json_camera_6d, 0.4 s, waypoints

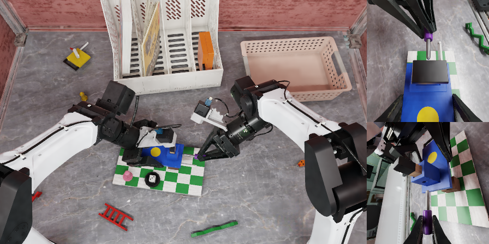R 49 83 776, -77 57 29, 11 -33 94, 12. L -59 79 796, 69 41 60, -15 89 -43, 64. Camera 847, -1 -42 -91
{"right": {"position": [0.049, 0.083, 0.776], "rotation": [-0.630, -0.752, -0.195, 0.109, -0.335, 0.936], "gripper": 0.012}, "left": {"position": [-0.059, 0.079, 0.796], "rotation": [0.710, -0.201, -0.675, -0.154, 0.891, -0.427], "gripper": 0.064}}

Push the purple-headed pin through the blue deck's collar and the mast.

{"right": {"position": [0.046, 0.080, 0.774], "rotation": [-0.615, -0.763, -0.199, 0.098, -0.325, 0.941], "gripper": 0.000}, "left": {"position": [-0.059, 0.080, 0.797], "rotation": [0.710, -0.200, -0.675, -0.154, 0.892, -0.426], "gripper": 0.023}}
